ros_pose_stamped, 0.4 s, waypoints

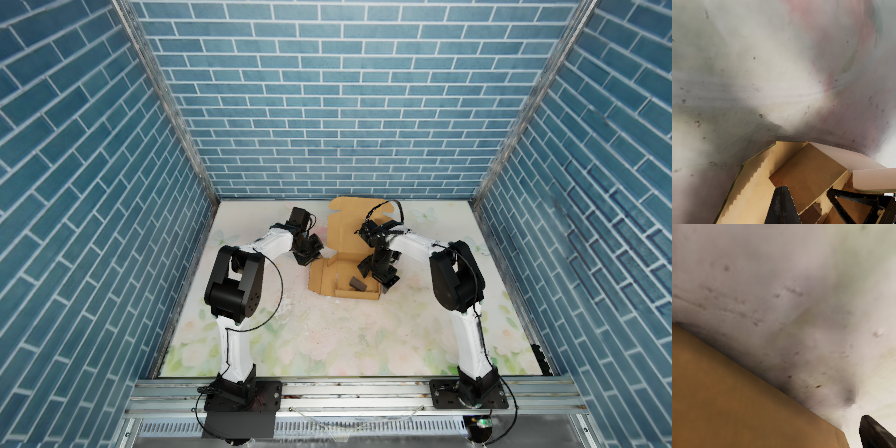R 334 -85 20, -16 6 -99, -70 -71 7, 85. L 422 109 57, 24 -46 -86, 41 -75 51, 0. Camera -121 66 888, 64 -1 -77, -1 -100 1
right_pose: {position: {x: 0.3335, y: -0.0847, z: 0.0200}, orientation: {x: 0.920, y: -0.382, z: -0.085, w: 0.003}}
right_gripper: {position: 0.0851}
left_pose: {position: {x: 0.4224, y: 0.1095, z: 0.0574}, orientation: {x: 0.935, y: 0.236, z: 0.061, w: 0.259}}
left_gripper: {position: 0.0000}

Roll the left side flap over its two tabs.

right_pose: {position: {x: 0.3295, y: -0.0867, z: 0.0140}, orientation: {x: 0.921, y: -0.379, z: -0.091, w: 0.016}}
right_gripper: {position: 0.0859}
left_pose: {position: {x: 0.4283, y: 0.0954, z: 0.0514}, orientation: {x: 0.931, y: 0.230, z: 0.058, w: 0.278}}
